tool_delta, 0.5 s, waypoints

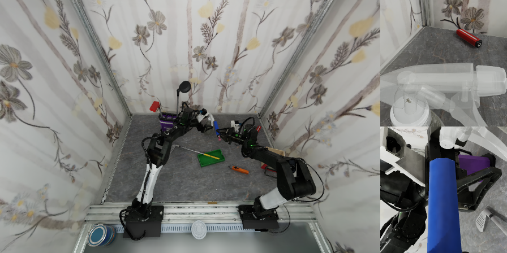R 182 682 513, -83 18 53, 24 97 4, 24. L 136 734 637, 92 27 28, 28 1 -96, 96. Camera 897, 1 78 63, 100 -1 0

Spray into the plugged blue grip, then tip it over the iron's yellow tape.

R499505506499492500476 L503496520501500498501
